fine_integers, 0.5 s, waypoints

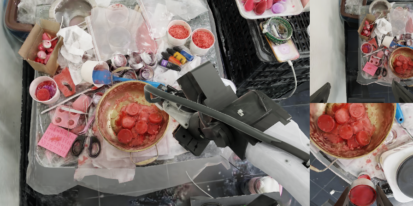R 212 -103 103, 14 18 -97, 73 -68 -2, 37. L 277 273 317, 47 -2 -88, -1 -100 2, 92. Camera 106 6 678, 29 -8 -95, -9 -99 5
21225,-10333,10314,-27690,-11981,-3084,3700,27672,27327,31655,30271,-12,7569,9180

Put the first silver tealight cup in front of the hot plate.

20006,-8366,5071,-27646,-12678,-2792,3244,27682,27325,31679,30265,-15,7586,9180
